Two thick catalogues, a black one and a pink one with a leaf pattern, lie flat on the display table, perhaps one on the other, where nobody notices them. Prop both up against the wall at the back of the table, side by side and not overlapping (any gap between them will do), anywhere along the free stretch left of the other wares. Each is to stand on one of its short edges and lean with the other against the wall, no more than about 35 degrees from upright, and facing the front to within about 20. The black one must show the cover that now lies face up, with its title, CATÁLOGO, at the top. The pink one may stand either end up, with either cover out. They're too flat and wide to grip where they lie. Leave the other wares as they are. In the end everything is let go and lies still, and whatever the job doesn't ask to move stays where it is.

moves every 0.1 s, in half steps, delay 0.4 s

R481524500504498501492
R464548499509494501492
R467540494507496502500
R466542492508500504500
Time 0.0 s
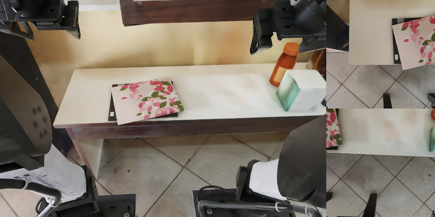C546 R554560347493587549600503509092 L441561362496589546600503503092

R464552499510500505500
R465560495509500508500
R466562499509500508500
R465562507509500508500
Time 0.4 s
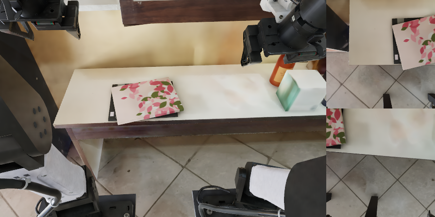C546 R549567347490585552599503514085 L441561362496589546600503503092

R463566510507498508500
R463568516507500508500
R461566523506502506500
R460566526506502506500
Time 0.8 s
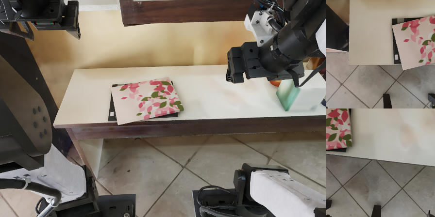C546 R543577347486581556598504518085 L441561362496589546600503503092

R459562530506504504500
R456558533508504504500
R455552538507504502500
R454550538504506501500
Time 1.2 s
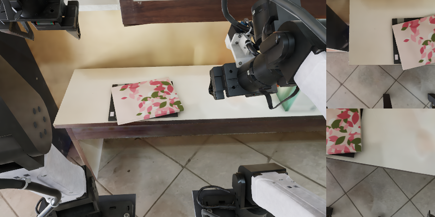C546 R535590351480577560597506524085 L441561362496589546600503503092

R450546540504506501500
R448542540506506500500
R446536541506508500500
R444532541508508498500
